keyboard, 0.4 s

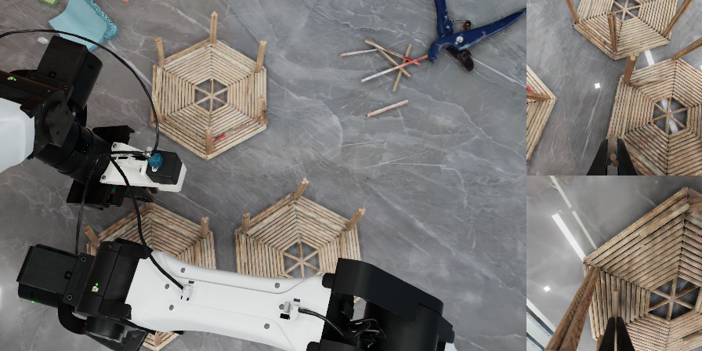R -120 839 125, -8 100 6, 46 -2 89, 4. L -107 796 272, 57 81 -13, -24 2 -97, 10. Camera 875, 5 94 35, 100 -5 0

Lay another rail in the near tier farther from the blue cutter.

R> a1 f10 s2 x3 L> x3
